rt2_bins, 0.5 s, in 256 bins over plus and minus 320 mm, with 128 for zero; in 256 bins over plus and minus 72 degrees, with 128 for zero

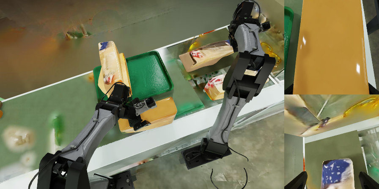R 439 -601 145, 25 -62 -74, -91 12 -40, 91. L 230 -22 89, -5 -61 -79, -100 1 6, 84. Camera 3 2 770, 44 -5 -90, -30 -95 -9

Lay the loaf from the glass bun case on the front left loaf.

0 128 128 128 128 128 128 0 147 117 155 131 124 170 135
